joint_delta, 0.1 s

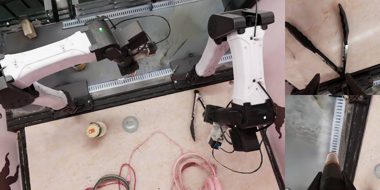R joints 104 91 81 -66 2 7, -76 25 170, -2 25 -97, 99 12 1, 33. L joints -3 74 57 -73 2 23, 196 289 118, -1 -1 -100, -45 -89 2, 44. Camera 147 13 761, -16 4 -99, 23 97 0

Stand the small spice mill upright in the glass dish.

R448471473505481431495 L499497504497496501501
